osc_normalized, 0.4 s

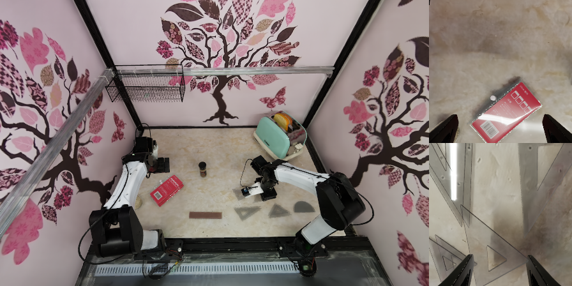R 229 -179 51, 0 -1 -100, 98 20 0, 57. L 327 337 165, 45 4 -89, 8 -100 0, 92. Camera -129 64 881, 64 -1 -76, -2 -100 -1

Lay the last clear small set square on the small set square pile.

[-0.197, -0.277, 0.036, 0.002, -0.004, -0.070, -0.14, 0.000, 0.000, 0.000, 0.000, 0.000, 0.000, -1.00]
